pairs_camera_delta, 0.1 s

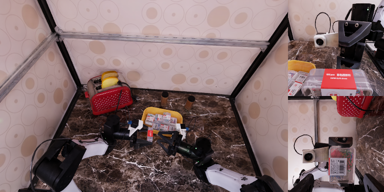R 77 194 709, -89 -34 30, 0 67 75, 72. L 26 190 726, 100 9 1, -6 73 -68, 68. Camera 859, 2 -65 -76

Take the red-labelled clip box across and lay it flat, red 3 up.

R: position x=+16 y=+10 z=+26 rotation rx=-5.5 ry=+8.2 rz=-7.6 grip=+1 | L: position x=-53 y=+19 z=+1 rotation rx=-1.7 ry=-10.2 rz=+9.3 grip=-41
